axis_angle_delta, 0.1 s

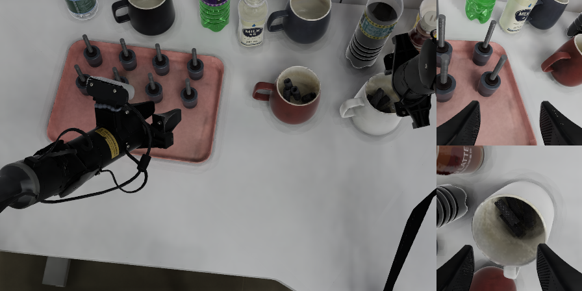R 448 -273 136, 29 2 -96, -90 -32 -28, 49. L 365 109 122, 68 -48 -55, -32 -87 37, 49. Camera 21 -26 950, 34 4 -94, 12 -99 0

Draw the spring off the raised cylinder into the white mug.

right position: -0.1 0.2 0.5; rotation: 0.89 0.45 0.08 0.6; gripper: 5.0
left position: -1.7 4.0 2.0; rotation: 0.97 0.21 0.10 13.0; gripper: 5.0
